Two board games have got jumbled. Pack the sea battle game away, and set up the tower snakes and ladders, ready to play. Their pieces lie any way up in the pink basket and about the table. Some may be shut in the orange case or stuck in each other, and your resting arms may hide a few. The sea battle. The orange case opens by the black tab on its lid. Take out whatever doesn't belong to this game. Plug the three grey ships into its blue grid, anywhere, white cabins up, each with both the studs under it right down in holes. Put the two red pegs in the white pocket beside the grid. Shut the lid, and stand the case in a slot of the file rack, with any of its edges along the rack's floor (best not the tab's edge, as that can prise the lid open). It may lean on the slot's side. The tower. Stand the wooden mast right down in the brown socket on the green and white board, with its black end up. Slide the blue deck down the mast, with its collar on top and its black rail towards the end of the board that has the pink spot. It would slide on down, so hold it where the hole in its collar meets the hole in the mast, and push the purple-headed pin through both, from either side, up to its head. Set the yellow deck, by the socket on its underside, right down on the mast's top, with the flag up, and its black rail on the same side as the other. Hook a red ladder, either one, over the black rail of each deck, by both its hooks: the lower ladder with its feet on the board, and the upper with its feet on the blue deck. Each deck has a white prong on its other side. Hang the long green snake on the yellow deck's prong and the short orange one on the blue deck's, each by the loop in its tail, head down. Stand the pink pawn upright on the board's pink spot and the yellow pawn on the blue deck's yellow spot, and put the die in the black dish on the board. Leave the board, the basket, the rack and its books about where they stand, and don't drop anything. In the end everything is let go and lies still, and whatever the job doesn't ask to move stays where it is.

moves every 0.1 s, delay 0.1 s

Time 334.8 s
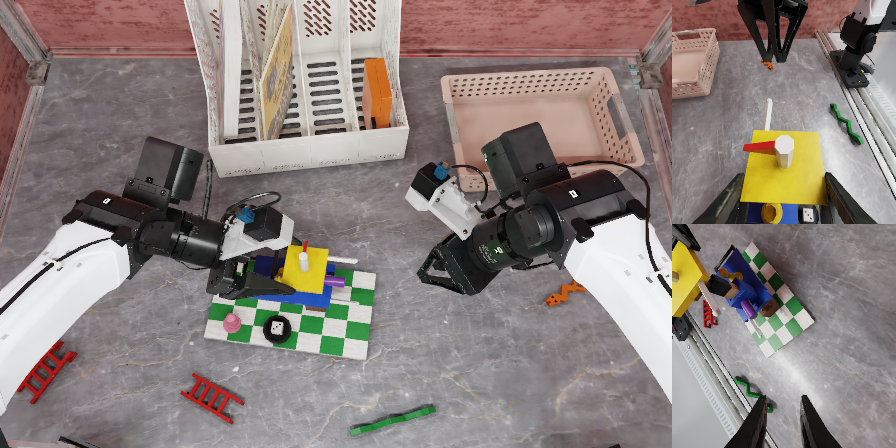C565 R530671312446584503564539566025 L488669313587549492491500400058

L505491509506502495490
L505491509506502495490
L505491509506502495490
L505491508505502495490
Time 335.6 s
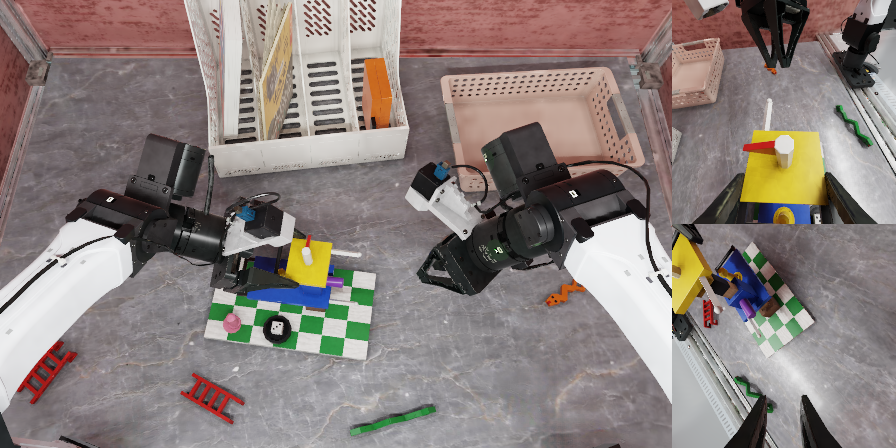C565 R530671312446584503564539566025 L490668315588547493490505401058

L500498500
hold
L499502498
L499502498
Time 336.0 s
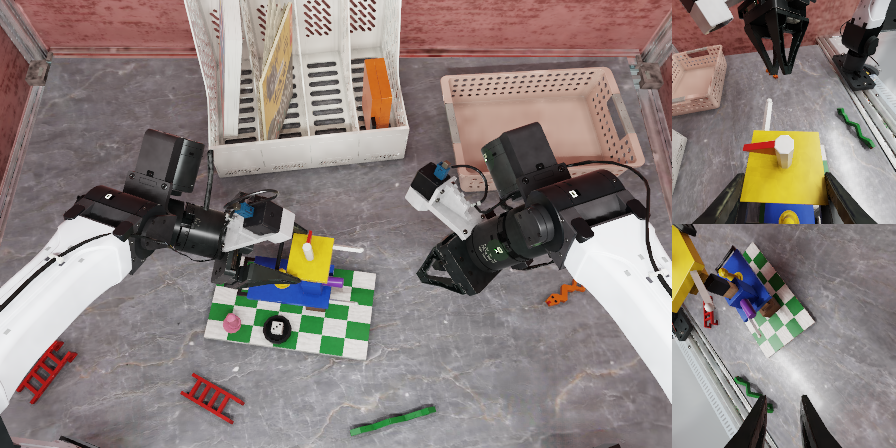C565 R530671312446584503564539566025 L490667315589546493489507401058

L499502499
L499502499
L499502499
hold
hold
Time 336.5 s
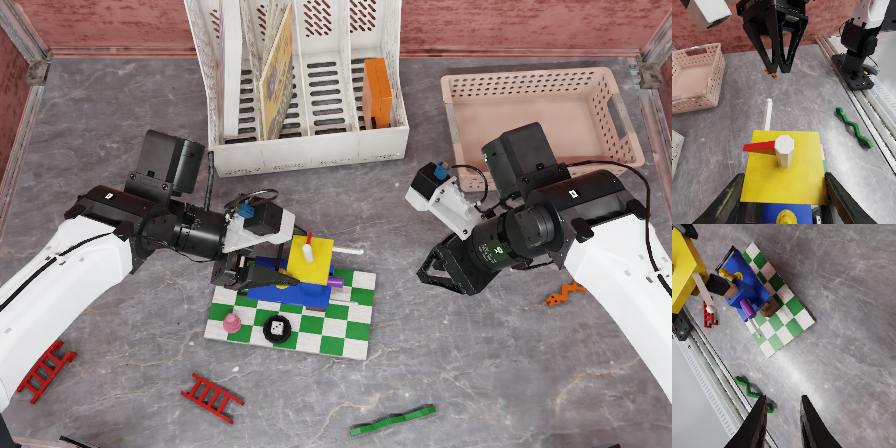C565 R530671312446584503564539566025 L490667315588546493489505401058

hold
L500501501
L499502502
L499502502
L499502501
hold
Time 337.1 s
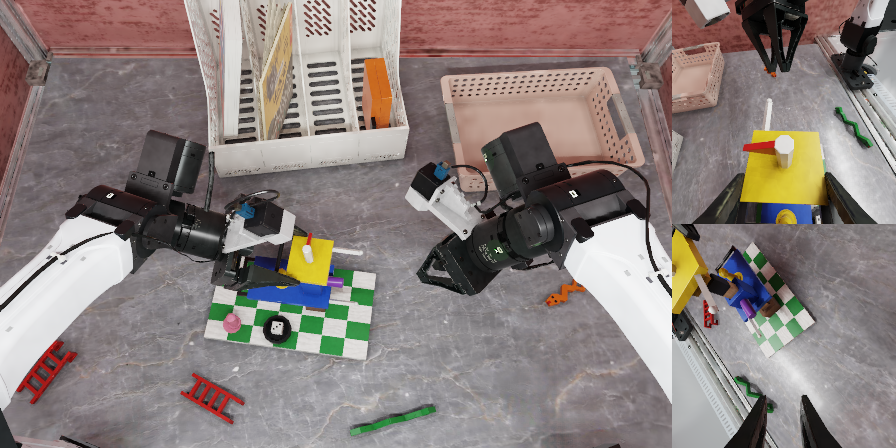C565 R530671312446584503564539566025 L490668315588546492489505401058

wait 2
L499503501499499500490
L500505502498499500490
L500508502497499501490
L500510502496499501490
L499510502497499501490
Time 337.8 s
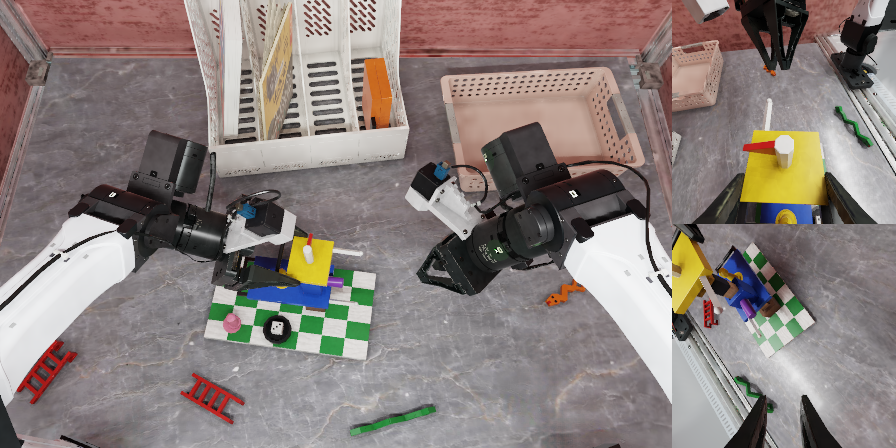C565 R530671312446584503564539566025 L490669315588547492489503401058

L499509502497499501490
L499507502
L499505502
L499503501
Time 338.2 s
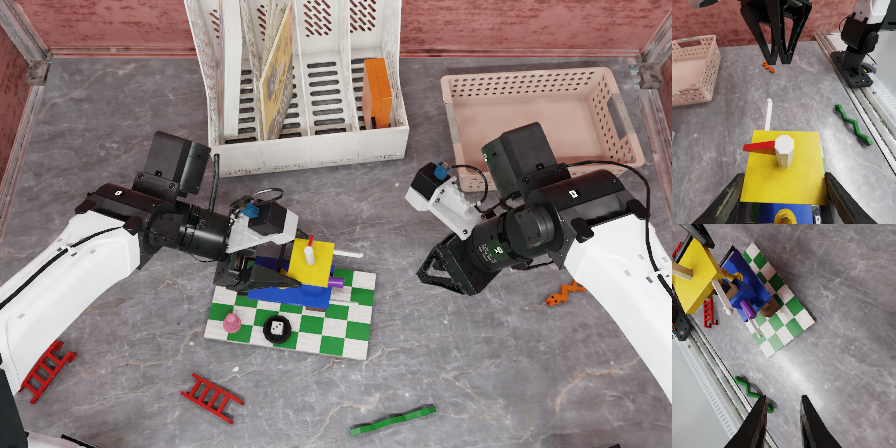C565 R530671312446584503564539566025 L490671315588547491489501401058

L499502501
L499502501
L499502501
L499502501
L499502501
L499502501
L500502500
L500502500
hold
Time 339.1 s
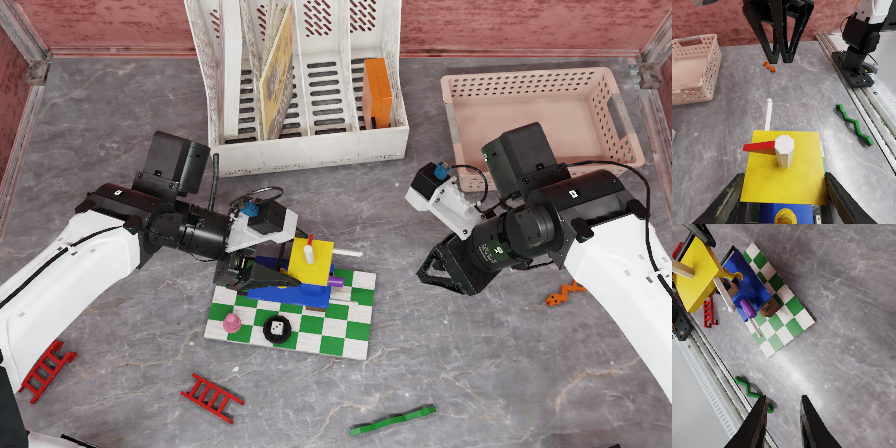C565 R530671312446584503564539566025 L490671316588547491489501401058

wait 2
L500504500
L500506500501500499490
L500508500
L500507500
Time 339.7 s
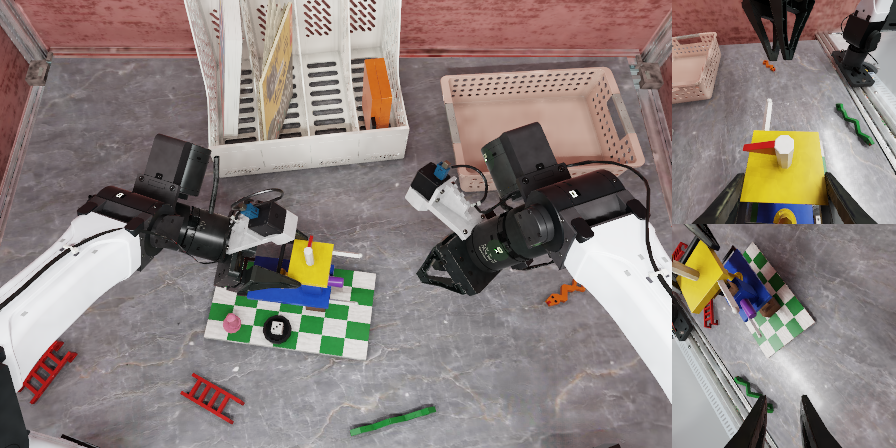C565 R530671312446584503564539566025 L490673315588547491490501401058

L500506501
L500506501
L500504501
L500503500
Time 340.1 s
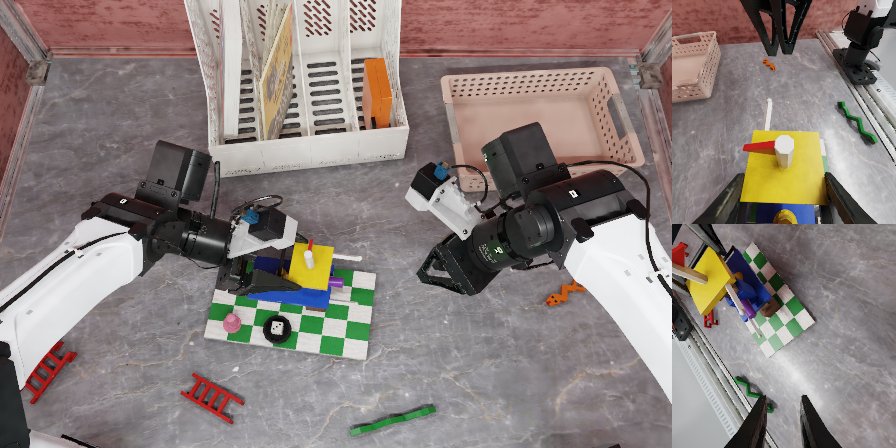C565 R530671312446584503564539566025 L490675315588546492489502401058

L499503500
L499503500
L499503500
L499503500
L499503500
L499503500
L499503500
L499503500
L499503500
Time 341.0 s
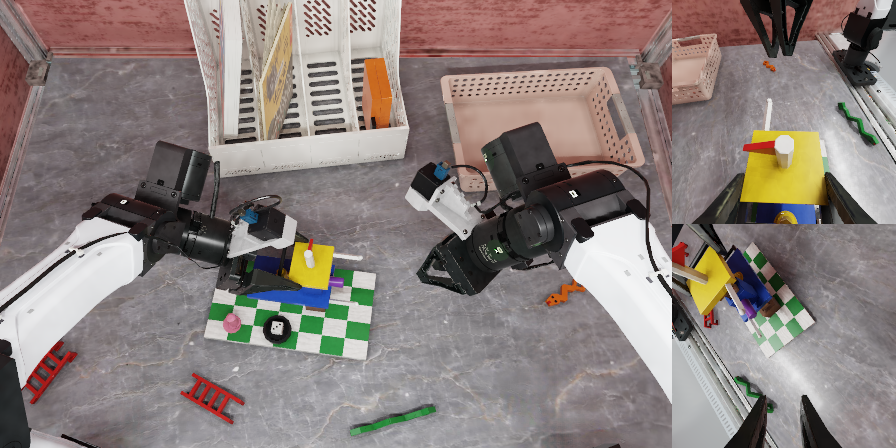C565 R530671312446584503564539566025 L490675316589545491489502401058

L499503500
L499503500
L499503500499499501533
L499503500499499501533
L500502500499499501528
L501496501
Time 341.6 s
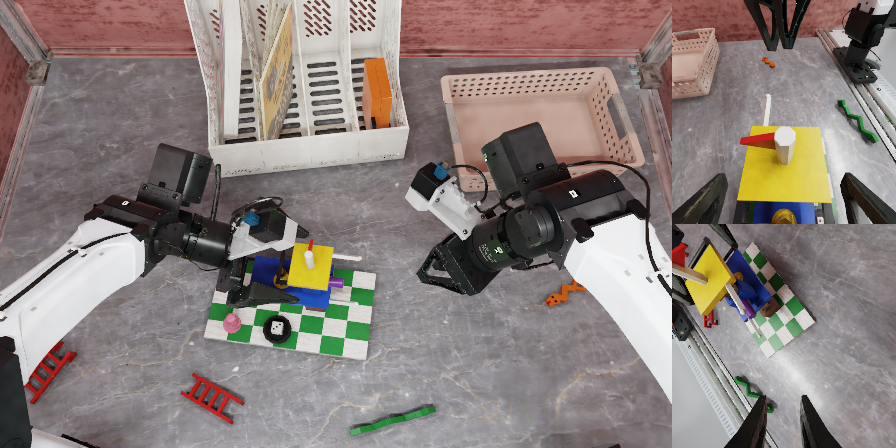C565 R530671312446584503564539566025 L490677315588547491490500401088

L501493500
L501492500
L501493500
L501493500
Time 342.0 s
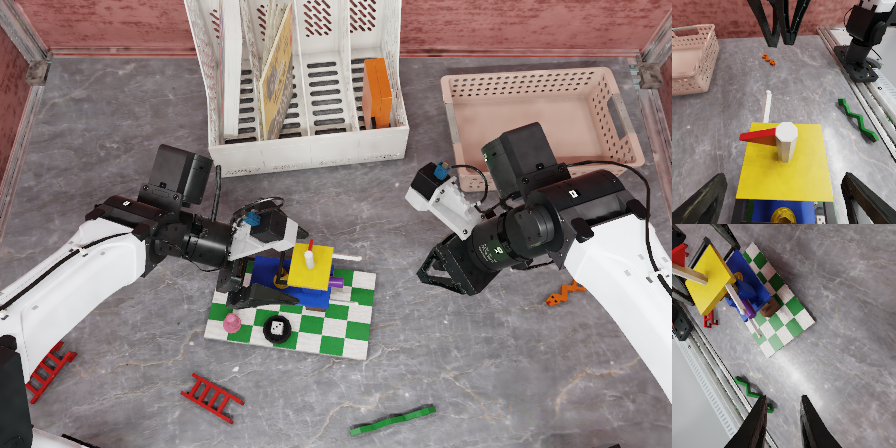C565 R530671312446584503564539566025 L490677315588547491490500400088

L501493500
L501493500
L501493500
L501494500
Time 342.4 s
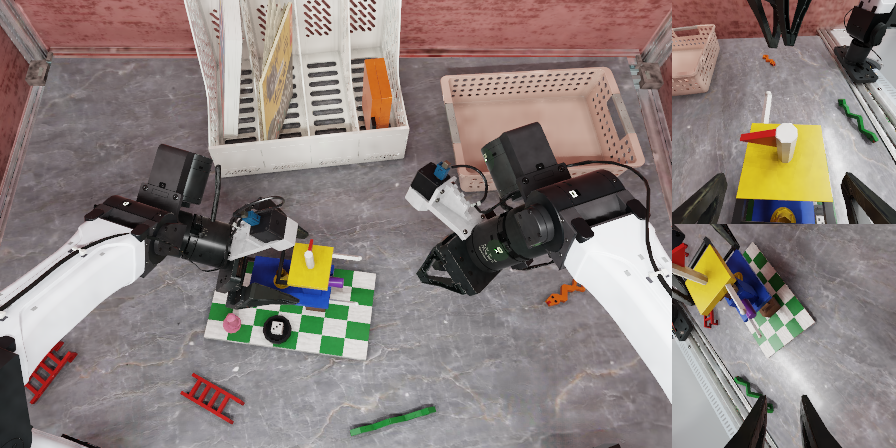C565 R530671312446584503564539566025 L490677315588547492491500400088

L501496501
L501497501
L501498501
L501498501
L501498501
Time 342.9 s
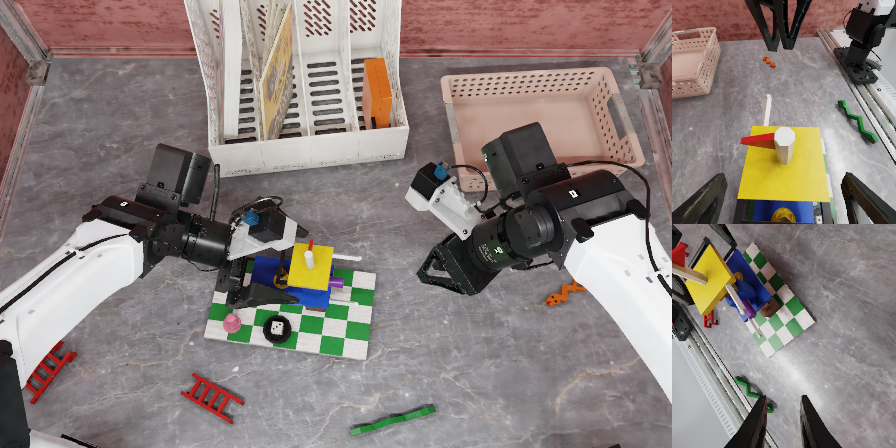C565 R530671312446584503564539566025 L490676315588547492490501400088

hold
hold
hold
hold
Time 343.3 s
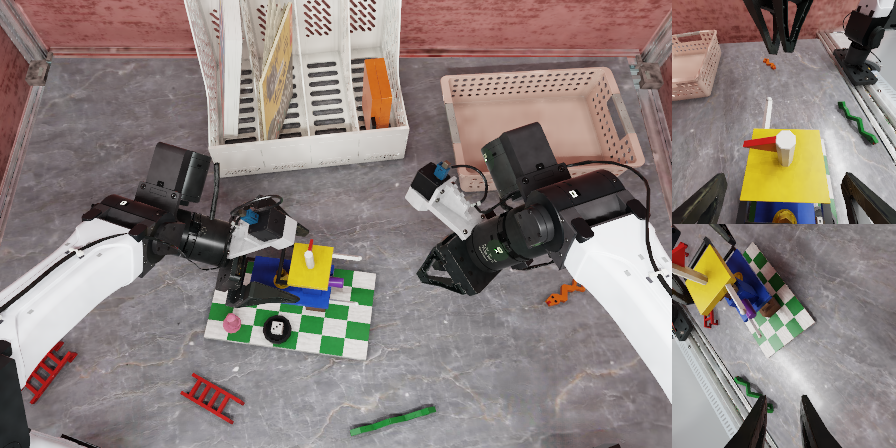C565 R530671312446584503564539566025 L490675316588546492490501400088

hold
L493495501503498500500
L486488502505495499500
L477482501507492499500
L471480498507491499500
L460490492500488507500
L451500487492486515500
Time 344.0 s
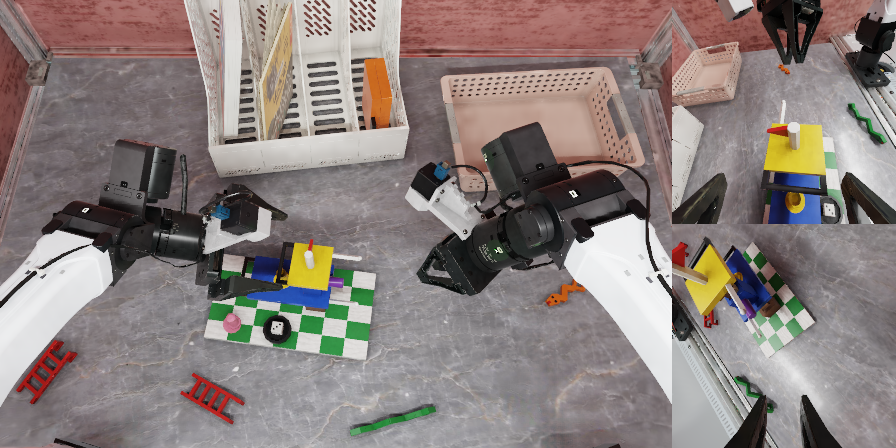C565 R530671312446584503564539566025 L481666318590544506501512401088

L438515479484483526500
L428524474479481533500
L421532468475480537492
L418538462472480539492
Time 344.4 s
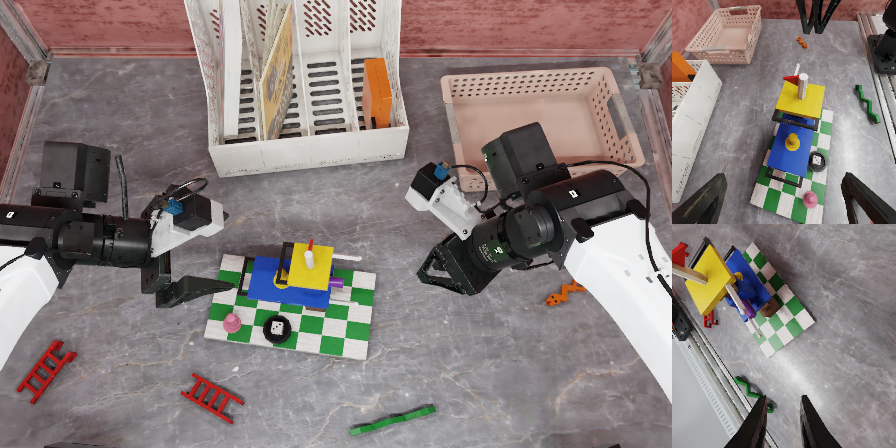C565 R530671312446584503564539566025 L461667316575564517522501402087

L418541458471480540488
L418541456471481540492
L417540456472481540490
L417539456472481539493
